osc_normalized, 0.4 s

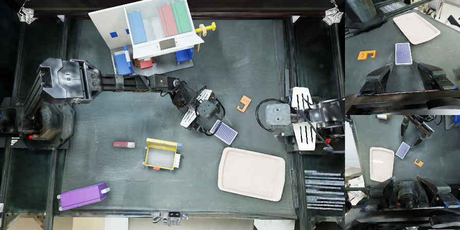R -21 -279 205, 0 30 -95, 100 0 1, 63. L 1 -133 22, -48 -68 -56, -82 57 1, 62. Camera -112 0 867, 17 1 -99, 1 -100 -1

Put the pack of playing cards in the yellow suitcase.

[0.000, 0.000, 0.000, 0.000, 0.000, 0.000, -1.00, -0.017, -0.028, -0.020, 0.000, 0.000, 0.000, -1.00]
